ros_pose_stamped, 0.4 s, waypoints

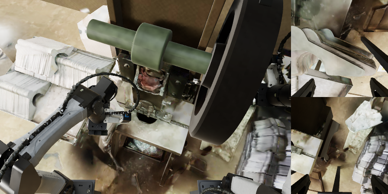R 271 -355 300, 46 1 -89, -2 -100 -2, 93. L 237 169 120, 6 -2 -100, -100 1 -6, 82. Camera -35 10 895, 45 -1 -90, 0 -100 1
right_pose: {position: {x: 0.2712, y: -0.3546, z: 0.2997}, orientation: {x: -0.971, y: 0.010, z: -0.237, w: 0.009}}
right_gripper: {position: 0.0932}
left_pose: {position: {x: 0.2372, y: 0.1691, z: 0.1201}, orientation: {x: -0.705, y: 0.709, z: -0.026, w: 0.014}}
left_gripper: {position: 0.0817}

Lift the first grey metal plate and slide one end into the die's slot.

left_pose: {position: {x: 0.2351, y: 0.1693, z: 0.0962}, orientation: {x: -0.701, y: 0.713, z: 0.018, w: -0.002}}
left_gripper: {position: 0.0820}
